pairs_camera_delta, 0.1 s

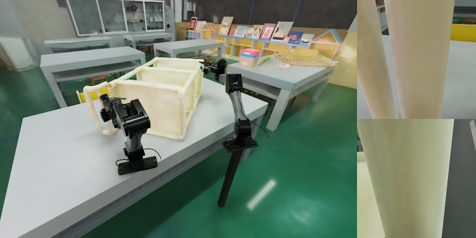R 179 -456 1265, -91 -39 16, 22 -77 -60, 31. L -449 -52 906, -78 -25 57, 62 -44 65, 18. Camera 664, 0 -83 -56

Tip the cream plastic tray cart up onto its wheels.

R: position x=-1 y=+2 z=+0 rotation rx=-1.0 ry=-0.5 rz=-0.5 grip=-31 | L: position x=+0 y=+5 z=+10 rotation rx=+0.8 ry=-0.4 rz=+0.7 grip=-18
